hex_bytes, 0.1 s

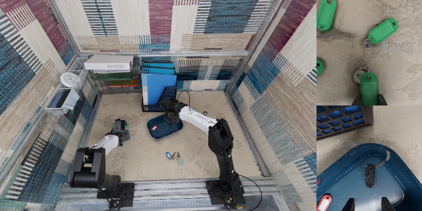R 87 793 512, 1 91 42, 97 9 -23, 35. L -248 862 412, -10 87 48, 96 -4 27, 21. Camera 892, -1 78 62, 100 1 0

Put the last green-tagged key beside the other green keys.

7C47FB8987C67D281CA018338037A27E88557F69F3
